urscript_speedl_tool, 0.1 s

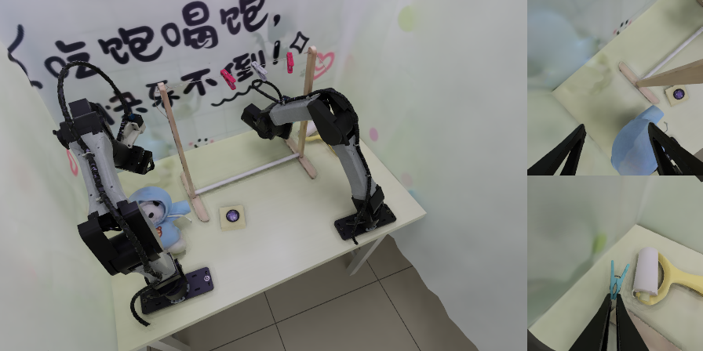R 92 815 832, 47 54 70, 85 -7 -52, 9. L -349 638 502, 9 90 42, 97 2 -25, 79. Camera 878, 0 81 58, 100 0 0

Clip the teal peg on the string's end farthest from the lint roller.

speedl(in_tool([-0.004, -0.001, -0.002, 0.00, 0.00, 0.00]), a=5) # right
rq_move(239) # right
speedl(in_tool([0.000, 0.000, 0.000, 0.00, 0.00, 0.00]), a=5) # left
rq_move(36) # left
